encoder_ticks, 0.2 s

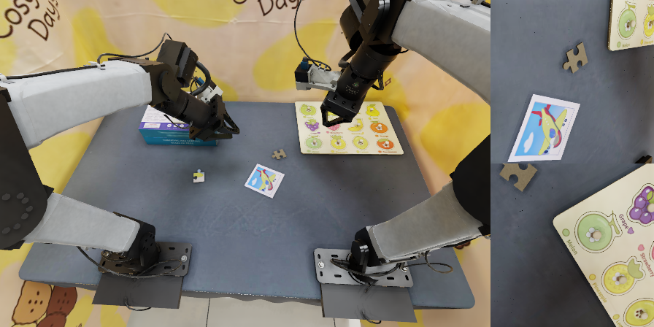R joints 10 88 81 -72 -4 -53, 299 -174 176, 16 10 -98, 89 -45 10, 47. L joints -16 81 55 -39 37 -30, 271 57 140, 15 -67 -72, 4 -73 69, 23. Camera -88 3 558, 54 4 -84, 5 -100 -1
2162,3053,2965,1228,2001,1444,47,1870,2972,2670,1602,2474,1711,23

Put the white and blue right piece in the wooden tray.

2200,3106,2947,1259,1971,1318,46,1931,2872,2586,1679,2576,1580,24
